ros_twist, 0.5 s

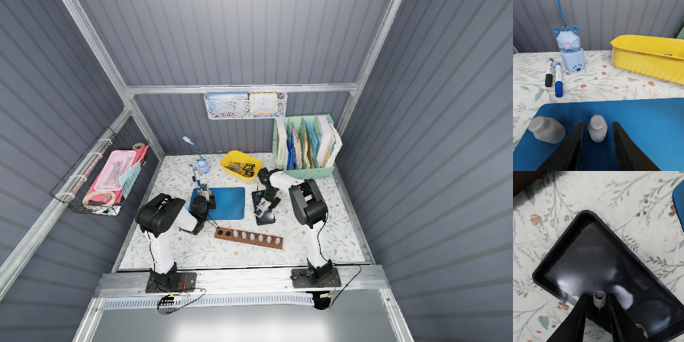R 326 -121 17, -14 10 -98, 63 78 -1, 27. L 420 197 30, 93 -4 -36, -5 -100 -1, 41. Camera -130 -60 892, 63 -1 -77, -3 -100 -1

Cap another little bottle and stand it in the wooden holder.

right_twist: {linear: {x: 0.001, y: 0.000, z: 0.000}, angular: {x: 0.01, y: 0.02, z: -0.01}}
right_gripper: {position: 0.009}
left_twist: {linear: {x: 0.000, y: -0.001, z: 0.000}, angular: {x: 0.01, y: 0.00, z: 0.00}}
left_gripper: {position: 0.015}
